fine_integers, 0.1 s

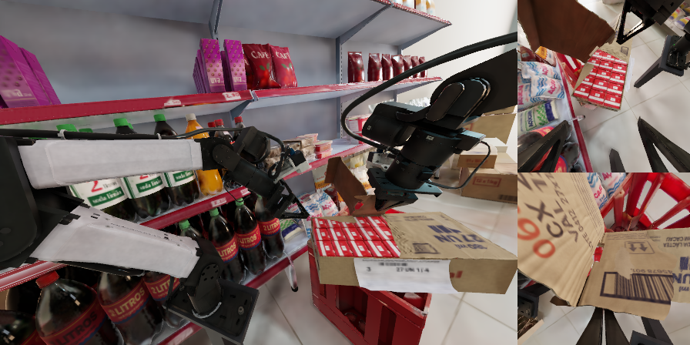R 226 -84 558, 33 24 -91, 20 -96 -18, 0. L 184 106 581, 31 -66 -69, -90 -43 1, 91. Camera -152 44 789, 87 39 -30, 35 -92 -18
22558,-8359,55787,-28674,-2401,-5256,0,18403,10587,58110,21528,-13612,9247,9134

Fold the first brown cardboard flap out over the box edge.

27108,-8869,57113,-28715,-2418,-6898,0,18413,10582,58119,21525,-13613,9255,9180
